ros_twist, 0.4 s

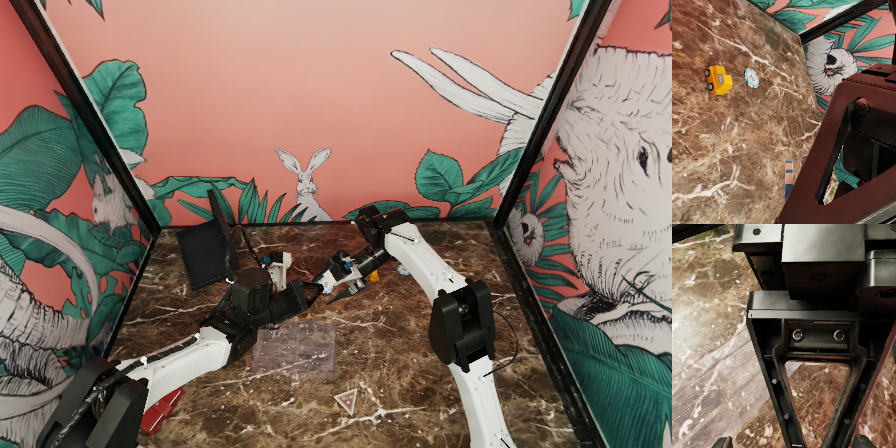R 361 9 197, -32 82 -48, 77 52 36, 55. L 368 23 191, 56 -76 -33, -21 -52 83, 2. Camera -91 -18 893, 69 0 -73, -2 -100 -2

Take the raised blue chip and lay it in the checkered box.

right_twist: {linear: {x: 0.035, y: -0.079, z: 0.033}, angular: {x: -0.05, y: 0.02, z: -0.05}}
right_gripper: {position: 0.056}
left_twist: {linear: {x: 0.000, y: 0.007, z: 0.001}, angular: {x: 0.00, y: 0.00, z: 0.00}}
left_gripper: {position: 0.000}
